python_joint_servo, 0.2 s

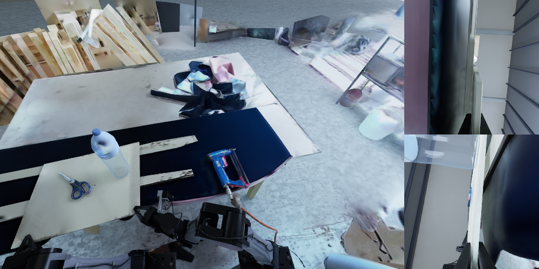R joints 73 126 53 71 13 84, 186 279 119, 49 87 -4, 6 -9 -99, 9. L joints 97 127 51 73 68 -90, 98 677 106, 88 48 -4, 0 8 100, 7. Camera -61 25 886, 64 -3 -77, -5 -100 0
right.servo_j([1.283, 2.191, 0.927, 1.234, 0.220, 1.466])
right.gripper.move(0.009)
left.servo_j([1.695, 2.222, 0.891, 1.272, 1.186, -1.575])
left.gripper.move(0.007)

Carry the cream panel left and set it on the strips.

right.servo_j([1.280, 2.232, 0.940, 1.225, 0.221, 1.512])
right.gripper.move(0.005)
left.servo_j([1.692, 2.245, 0.892, 1.277, 1.163, -1.532])
left.gripper.move(0.005)
